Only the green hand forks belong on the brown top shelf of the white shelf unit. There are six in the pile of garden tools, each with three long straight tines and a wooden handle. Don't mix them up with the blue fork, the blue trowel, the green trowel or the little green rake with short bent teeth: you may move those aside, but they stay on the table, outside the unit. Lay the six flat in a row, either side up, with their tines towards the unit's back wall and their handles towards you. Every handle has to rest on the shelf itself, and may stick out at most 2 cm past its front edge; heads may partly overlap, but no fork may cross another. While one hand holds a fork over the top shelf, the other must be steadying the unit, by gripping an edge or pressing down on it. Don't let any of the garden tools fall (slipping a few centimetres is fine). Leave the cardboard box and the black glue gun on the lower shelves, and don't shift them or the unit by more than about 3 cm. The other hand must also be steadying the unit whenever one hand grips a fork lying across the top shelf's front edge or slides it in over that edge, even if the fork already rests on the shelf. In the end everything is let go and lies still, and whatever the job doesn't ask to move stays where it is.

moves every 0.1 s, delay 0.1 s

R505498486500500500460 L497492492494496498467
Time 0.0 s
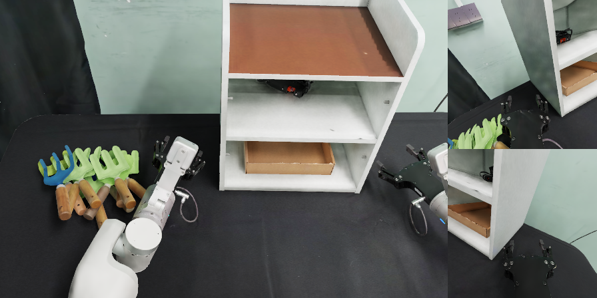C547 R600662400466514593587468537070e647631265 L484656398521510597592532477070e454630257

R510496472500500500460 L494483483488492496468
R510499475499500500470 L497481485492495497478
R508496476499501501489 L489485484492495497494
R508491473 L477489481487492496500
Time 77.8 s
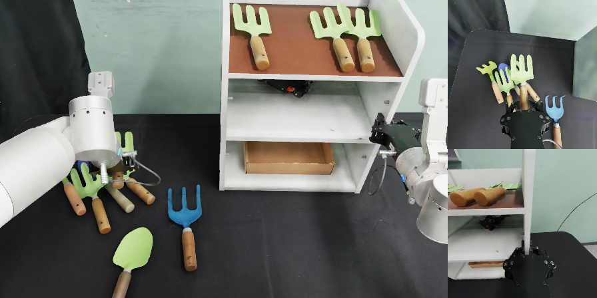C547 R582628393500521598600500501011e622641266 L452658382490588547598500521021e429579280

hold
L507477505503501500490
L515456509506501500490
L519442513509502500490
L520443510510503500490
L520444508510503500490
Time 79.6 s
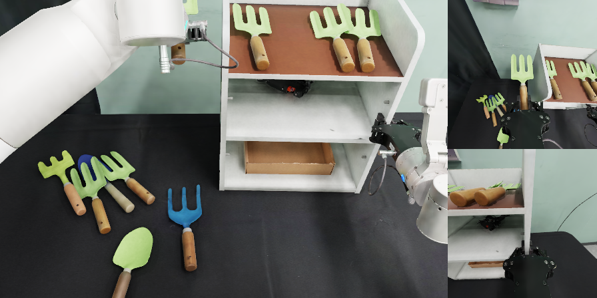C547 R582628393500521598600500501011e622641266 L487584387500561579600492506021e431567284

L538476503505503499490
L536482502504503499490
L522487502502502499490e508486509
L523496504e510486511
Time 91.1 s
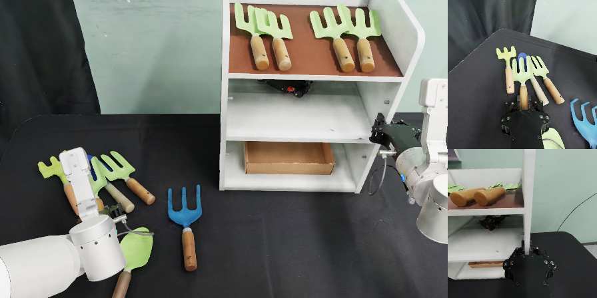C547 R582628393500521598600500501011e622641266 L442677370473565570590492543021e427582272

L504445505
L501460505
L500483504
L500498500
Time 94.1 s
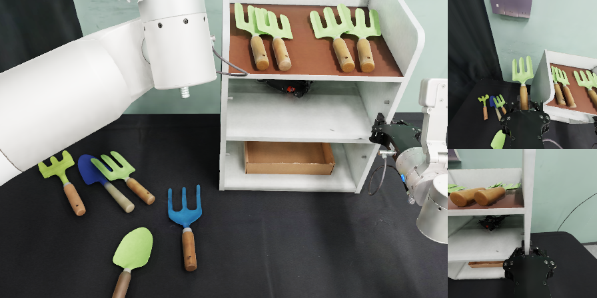C547 R582628393500521598600500501011e622641266 L488583386489551586598490518021e431564284

L542472508502506501490
L539481508501505502490
L536487508501504502490
L524492505501503501490e512485510
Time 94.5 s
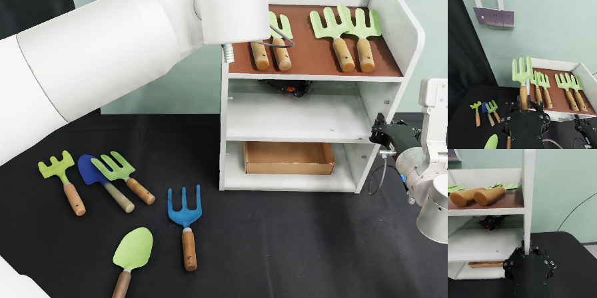C547 R582628393500521598600500501011e622641266 L504573389495549587599492510021e439558294

L524498505500503501490e513485510
L529501507499503502490
L538503507499504501490
L523502505
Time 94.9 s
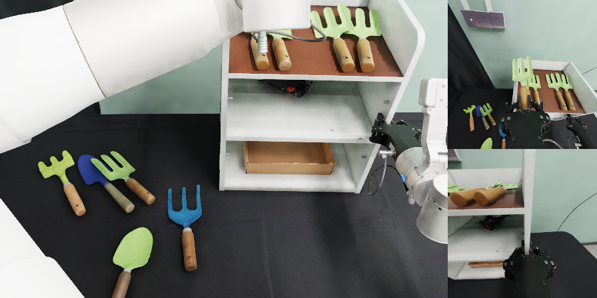C547 R582628393500521598600500501011e622641266 L515571391498549587600493506021e445553300

L522508505499502501490
L528513507498502502490e521492514
L536517507498503502490e527491517
L522509505
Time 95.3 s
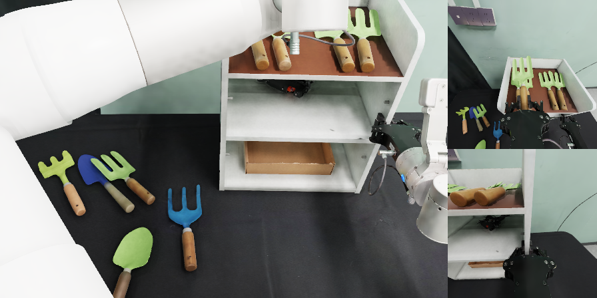C547 R582628393500521598600500501011e622641266 L526575394501550586600494503021e453551305

L520512505499501502490
L525517507498501502490
L532523507497502502490
L520515505
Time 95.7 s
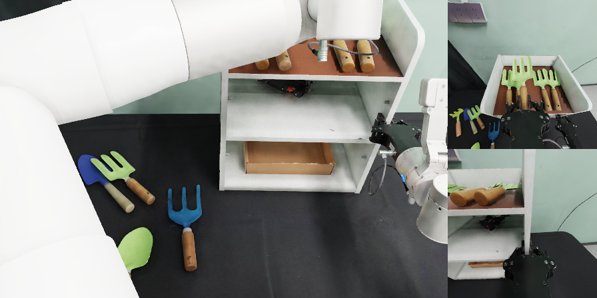C547 R582628393500521598600500501011e622641266 L536579396501552585600497501021e461551310

L519517505498501501490
L521519507498501502490
L523523505498501502490
L518518504
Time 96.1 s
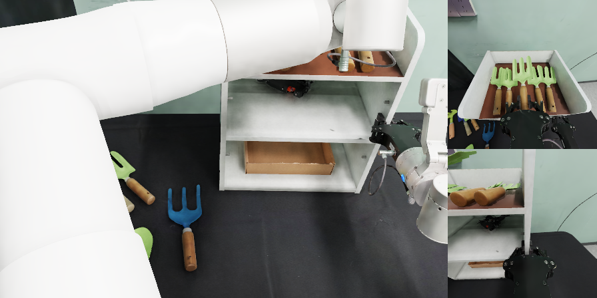C547 R582628393500521598600500501011e622641266 L544586399502554584600498499021e468552314

L511511502499500501490e511498503
L505511503497500501490e508498502
L502510505496500500490
L502512505495500500490
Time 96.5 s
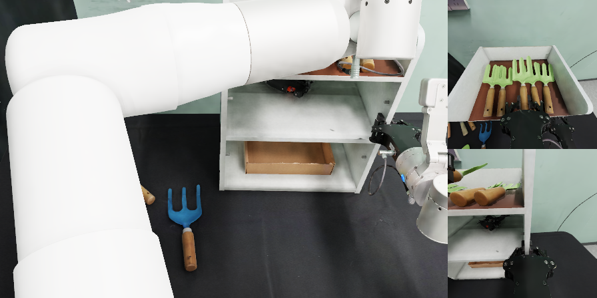C547 R582628393500521598600500501011e622641266 L548591400501557582600499499021e473552316

L502511504496500501490
L502509503497500500490
L502509503497501500490
L502509503
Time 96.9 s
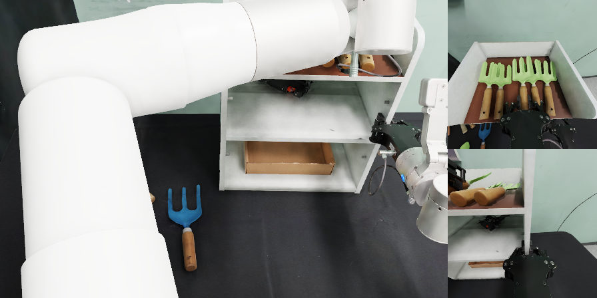C547 R582628393500521598600500501011e622641266 L548594402501561579600499499021e475553317

L502508503497500500490
L501507501
L501503501e502507502
L501502500e501507502
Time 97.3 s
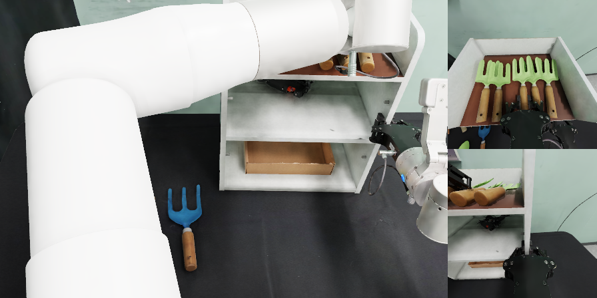C547 R582628393500521598600500501011e622641266 L548596403502563578600499499021e476554317

L501502499
hold
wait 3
L500500500500500501514
L500500500500500501509
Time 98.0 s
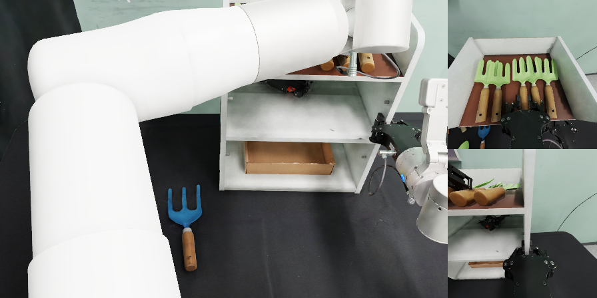C547 R582628393500521598600500501011e622641266 L549597403502563577600499499021e476556317

L500499500500500500507
hold
L494483489504500500500
L488467477508501499500
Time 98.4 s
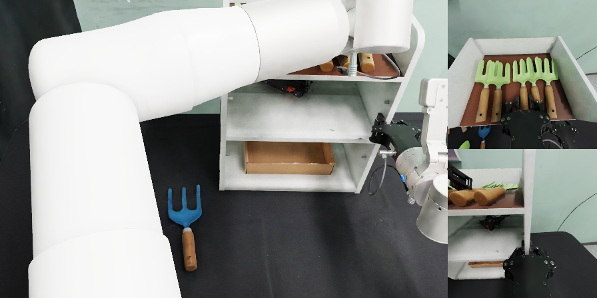C547 R582628393500521598600500501011e622641266 L548596402501563578600500499029e474555317

L480473474506502498500
L473490477
L468499479500501499500
L480498486
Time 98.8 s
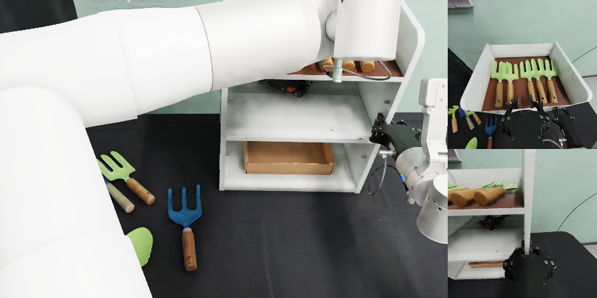C547 R582628393500521598600500501011e622641266 L540588392504558581600498497029e463553312

L480502488
L475507485499499500500
L467510483
L479508488
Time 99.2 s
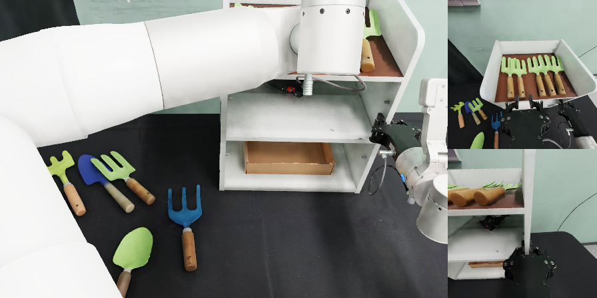C547 R582628393500521598600500501011e622641266 L532589388504558581600498497029e454554307

L479511491499497500500e486497488
L474516490498496500500e485498486
L468519489497495501500
L480512492498497500500
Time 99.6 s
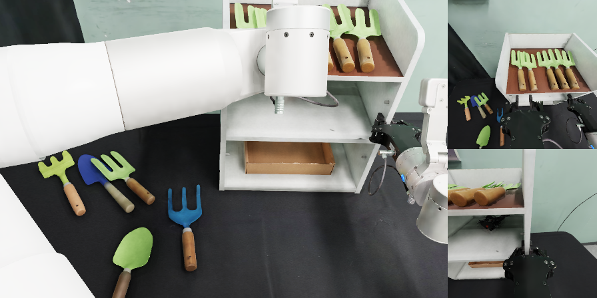C547 R582628393500521598600500501011e622641266 L520594383500560580600498501029e446555301

L481516494498496500500
L476521495497495500500
L470527494496494501500
L480517496498496501500e493499492
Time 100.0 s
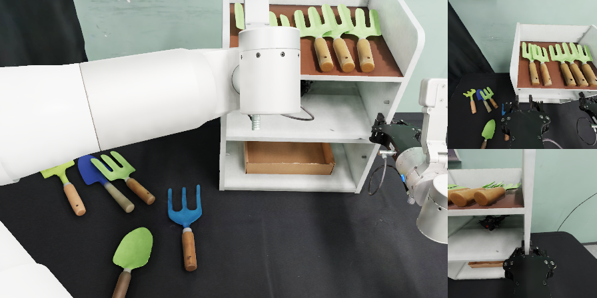C547 R582628393500521598600500501011e622641266 L511601380495562578600499507029e441557297

L482519497497496501500e496498494
L478522499497494501500
L473528499496492501500
L482520498497495500500
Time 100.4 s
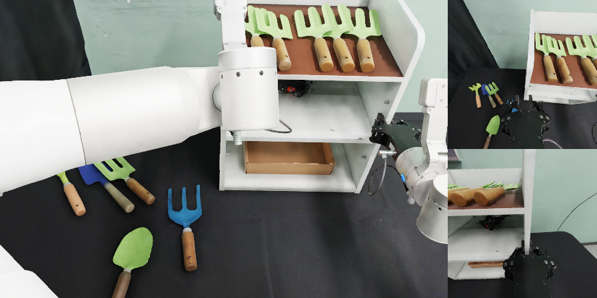C547 R582628393500521598600500501011e622641266 L502609380489565575599500514029e439558294

L483520500497495500500
L479525502497493501500
L474532501495492501500
L483521500497495500500e500499500
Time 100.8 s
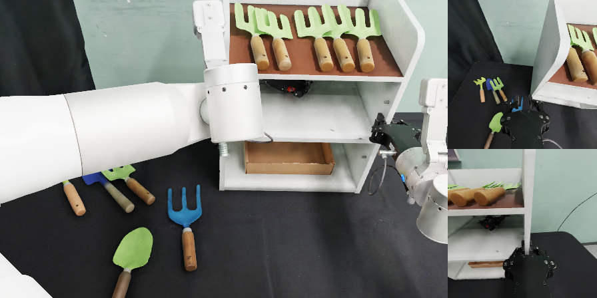C547 R582628393500521598600500501011e622641266 L495618380482568571597502523029e438561294

L483520502497494500500e501499501
L480524504497493501500
L476531504496492501500
L485522502497495501500
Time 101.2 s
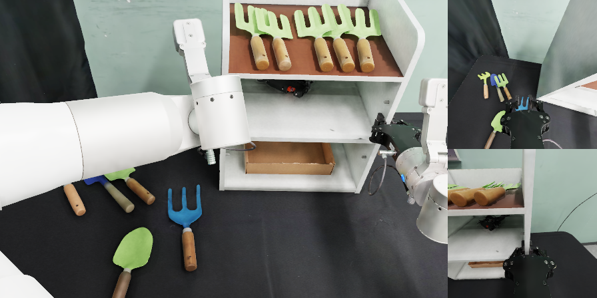C547 R582628393500521598600500501011e622641266 L487627381476570567595503531029e438562294

L485521503497494501500
L482525505497492501500
L477532505496491501500
L485522502497494500500
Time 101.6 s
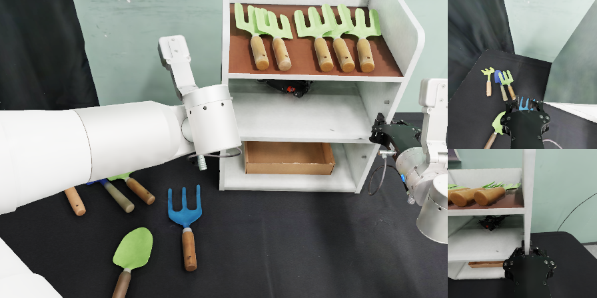C547 R582628393500521598600500501011e622641266 L480636383468573561591506540029e440565297

L485521503497493500500
L482525506497492501500
L478531506496491501500
L486522502497494501500
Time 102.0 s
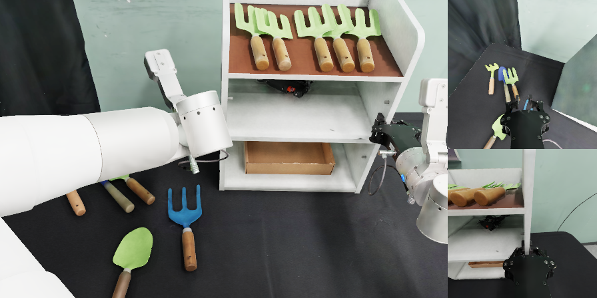C547 R582628393500521598600500501011e622641266 L472646385462575554587508549029e442568299

L486521503497493501500
L482526505497491501500
L479529505497490502500
L485521503498493501500
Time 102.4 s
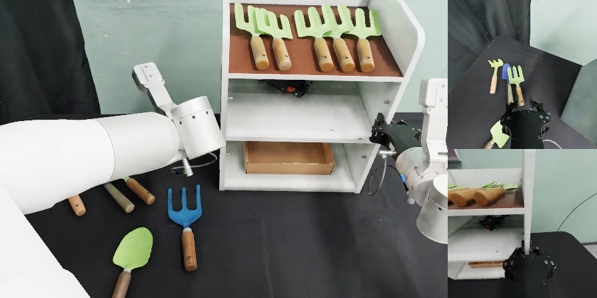C547 R582628393500521598600500501011e622641266 L467653387456576548581511557029e445572302

L488517502498494501500e506516504
L488516502498493501500e506517503
L491517500498494501500
L493513501498496501500
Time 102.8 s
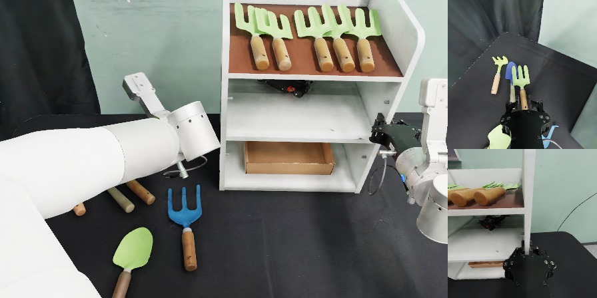C547 R582628393500521598600500501011e622641266 L460661388450576541575514565029e448577304

L494509501499496500500
L495507501499497500500
L496507501499497500500
L496507501e503511500
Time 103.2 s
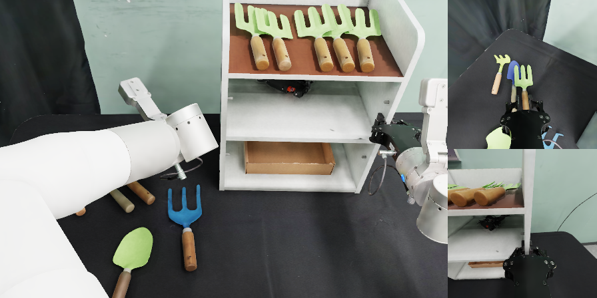C547 R582628393500521598600500501011e622641266 L457665389447576537571516569029e451580306

L496507500500498501500e502512499
L495508499499497500500
L498505499
hold
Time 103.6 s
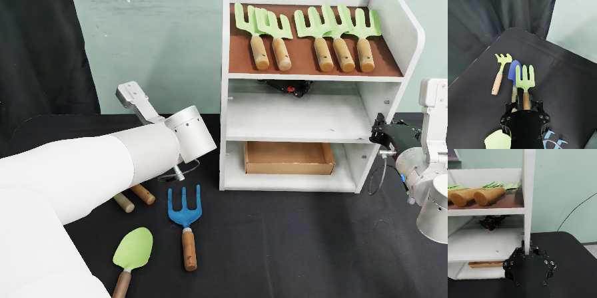C547 R582628393500521598600500501011e622641266 L455667389445576534569517571029e452583306

hold
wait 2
L503509499500500500506
L504516498500500500506
L504517497
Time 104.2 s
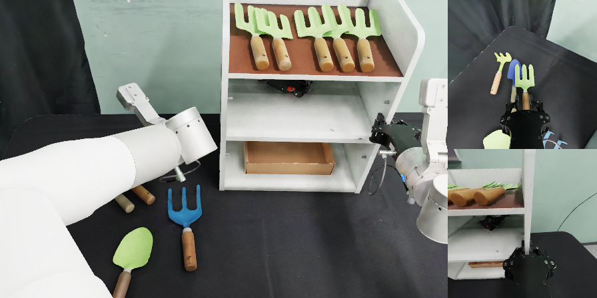C547 R582628393500521598600500501011e622641266 L456669389446577534568517571032e453584306

L501510498
L499508500
L498509501e502511498
L498509500e502512498
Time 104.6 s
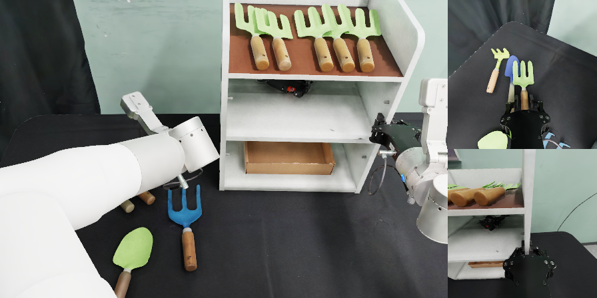C547 R582628393500521598600500501011e622641266 L457674389445576535569517571034e454587307

L500510498
L499508500
L499508501
L499506501
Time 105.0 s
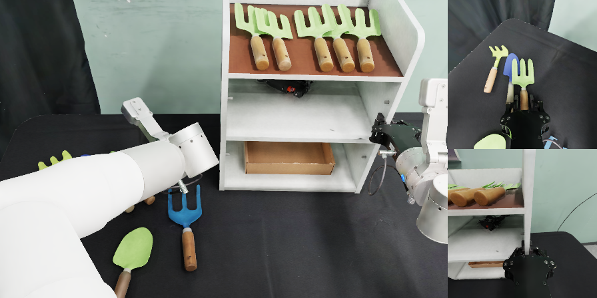C547 R582628393500521598600500501011e622641266 L457677388446577534568517571034e455590306

L499503500
hold
hold
hold
L499501500500499500465
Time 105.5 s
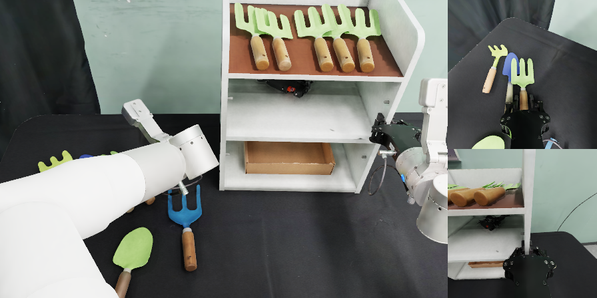C547 R582628393500521598600500501011e622641266 L457678389446577534568517571034e455590306

L499501500500499500465
L500500500500500500477
L500500500500500500479
L500500500500500500479
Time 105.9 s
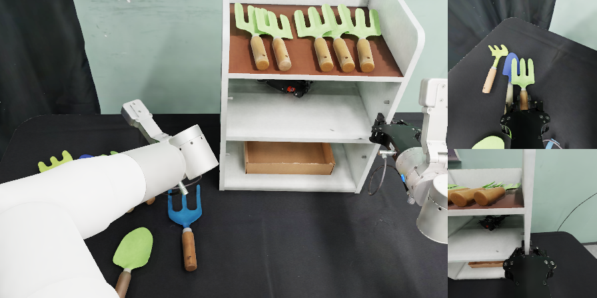C547 R582628393500521598600500501011e622641266 L457678389445577534568517571021e455590306

L500500500500500500479
L499488501
L498477501
L494462507
L493455510
L495469508
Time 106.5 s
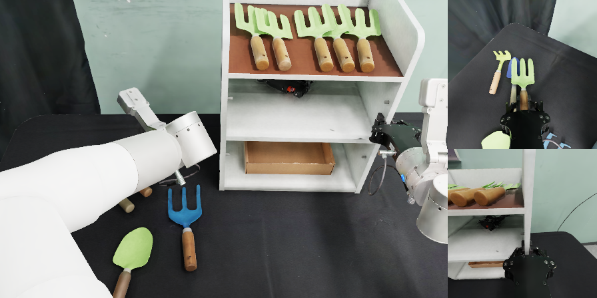C547 R582628393500521598600500501011e622641266 L455669389445577533568518571021e453586306

L498487504
hold
hold
hold
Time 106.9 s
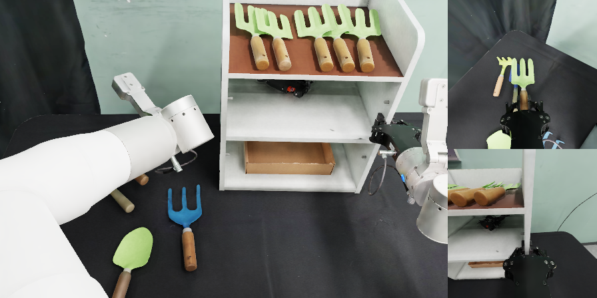C547 R582628393500521598600500501011e622641266 L454664390445577534568517571021e450583305

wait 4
L506478507503506498490
L512457513506512496490
L514443514509514496490
L515443509508513497490
L516444505507512498490
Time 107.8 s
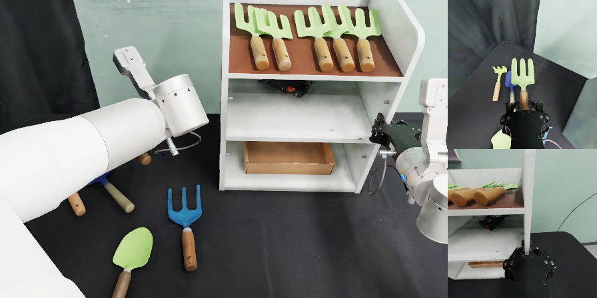C547 R582628393500521598600500501011e622641266 L459647394455576547579509560021e444576300

L517443503508512499490
L518444501508512499490
L518445499507511499490
L519445498508510499490
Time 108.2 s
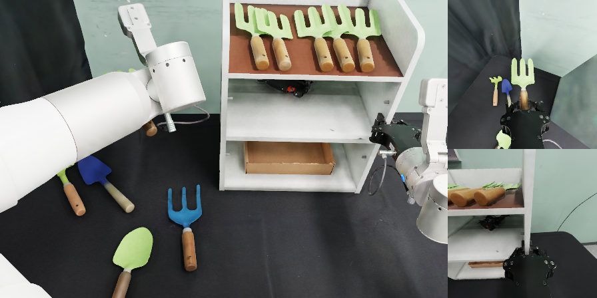C547 R582628393500521598600500501011e622641266 L466625395466571561588503547021e438569294

L521445496508510499490
L522446495507510499490
L523446495507510499490
L526447495507510499490
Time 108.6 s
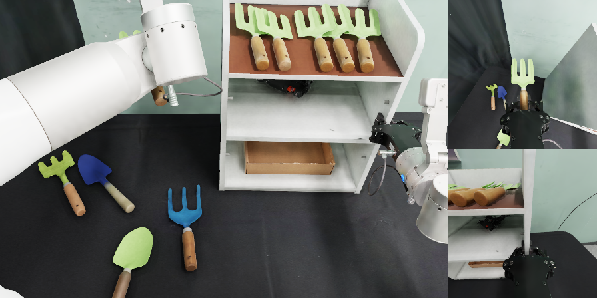C547 R582628393500521598600500501011e622641266 L475604393476565572594498533021e434564289

L528448494507510499490
L532450495507510499490
L534453495507510499490
L541458497506510499490
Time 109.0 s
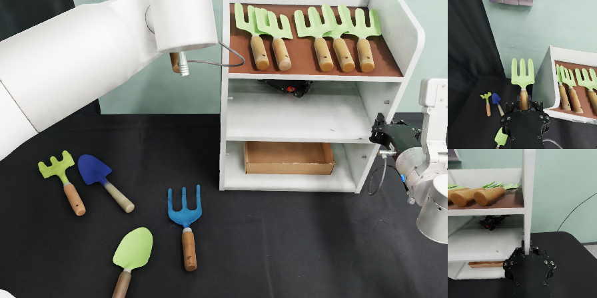C547 R582628393500521598600500501011e622641266 L486585390488559580598494519021e434559288

L546463499505510499490
L545477502503509499490
L540489505502507499490
L538496506500505499490
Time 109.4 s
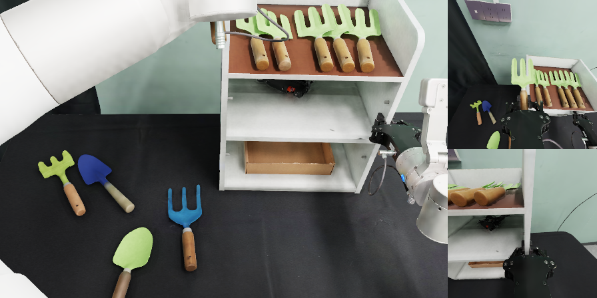C547 R582628393500521598600500501011e622641266 L501573390498554584599492507021e438555292

L523497504500503500490
L522504505499502500490
L528509509498502499490
L536513510497503499490
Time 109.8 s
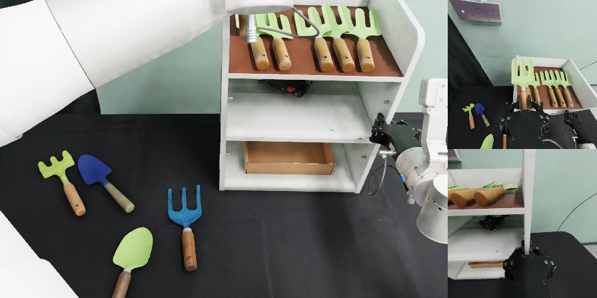C547 R582628393500521598600500501011e622641266 L514572392503555584600491502021e444553298

L522510507498502500490
L520513507497501500490
L524518510496501500490
L530523511495501500490
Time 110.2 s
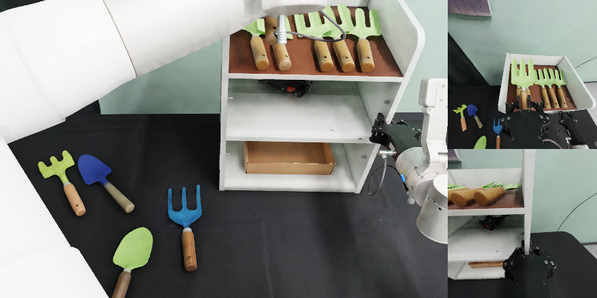C547 R582628393500521598600500501011e622641266 L524577395505558582600491500021e451553305

L519515507497501500490
L518517508497500500490
L519520510496500500490
L521522509495500500490
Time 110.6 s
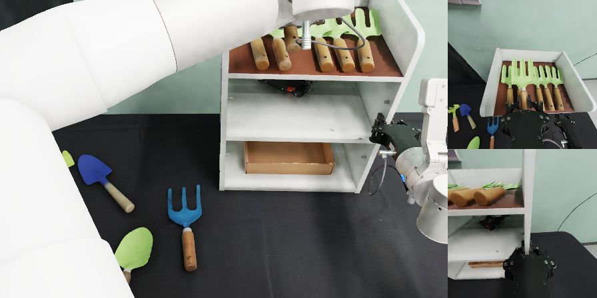C547 R582628393500521598600500501011e622641266 L533583399506561579600491499021e459554310

L516518508496500500490
L510511505
L504511504497500500490
L502511505495500500490
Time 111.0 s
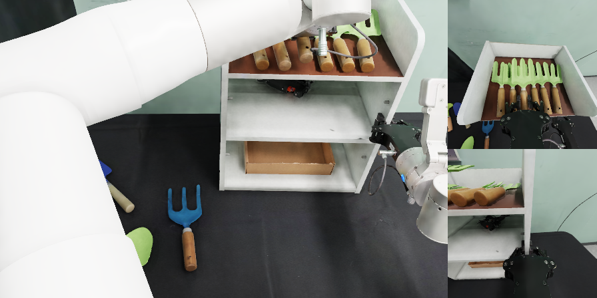C547 R582628393500521598600500501011e622641266 L538589401506565576600491500021e465555313

L502513505495500500490
L502510505497500500490e507511505
L501510504497500500490e506512505
L502509503496500499490
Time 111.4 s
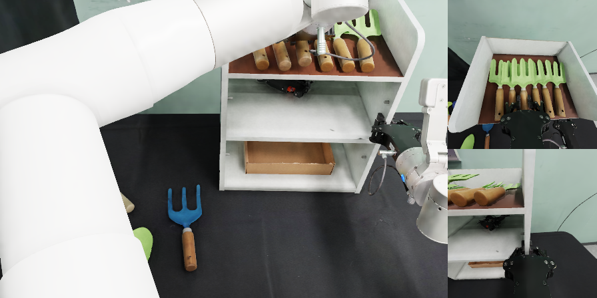C547 R582628393500521598600500501011e622641266 L538593403506569572600491500021e467557315

L502508503497500500490
L502507503497500500490
L502506502
L501503501
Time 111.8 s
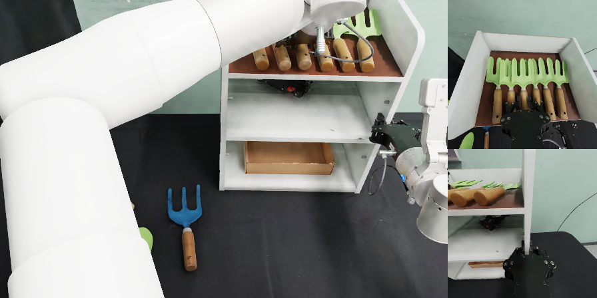C547 R582628393500521598600500501011e622641266 L539595404506572569600491500021e469558316

L501502500e502506502
L501502500e502506502
L502502500
hold
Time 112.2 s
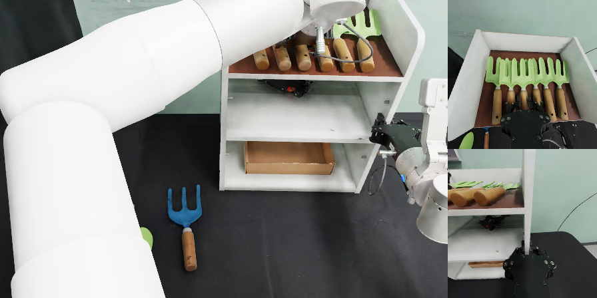C547 R582628393500521598600500501011e622641266 L539596404506572569600491501021e469560316

hold
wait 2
L500500500500500500514
L500499500500500500508
L500499500500500500506
